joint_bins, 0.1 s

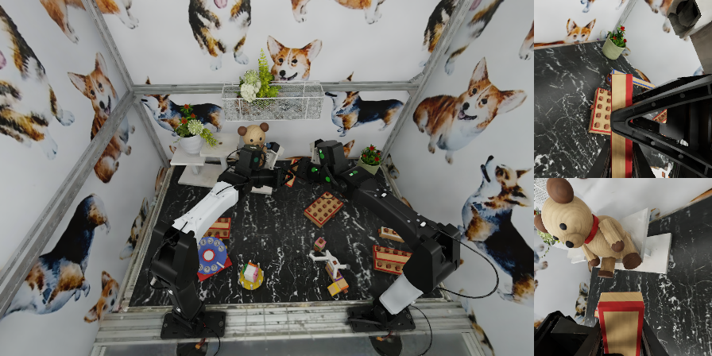R joints 28 94 89 -26 -10 47, 418 -42 294, 64 56 -52, 8 -73 -68, 31. L joints -28 100 87 -17 34 -18, 397 -19 283, 37 -83 -42, -65 -55 53, 17. Camera -130 71 884, 65 -2 -76, -3 -100 0

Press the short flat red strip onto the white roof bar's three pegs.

128 128 128 128 128 128 0 128 128 129 127 129 128 90
